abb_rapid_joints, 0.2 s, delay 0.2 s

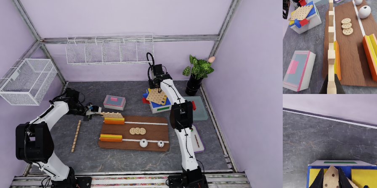R joints 14 141 135 -47 1 0, 603 -160 112, 59 13 -80, 21 -98 0, 25. L joints 1 98 71 -50 53 98, 342 174 140, 14 -80 -59, -95 7 -32, 6. Camera -118 -63 881, 64 -1 -77, -2 -100 -1
T_ROB_R: MoveAbsJ [13.9,140.6,134.6,-46.9,0.8,0.3], vmax, fine, tool0;
T_ROB_R: g_MoveTo 24.7;
T_ROB_L: MoveAbsJ [1.3,98.3,71.2,-50.0,52.9,97.6], vmax, fine, tool0;
T_ROB_L: g_MoveTo 5.6;

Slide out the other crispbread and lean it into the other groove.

T_ROB_R: MoveAbsJ [14.0,141.3,132.0,-43.5,0.8,0.4], vmax, fine, tool0;
T_ROB_R: g_MoveTo 24.3;
T_ROB_L: g_MoveTo 0.0;
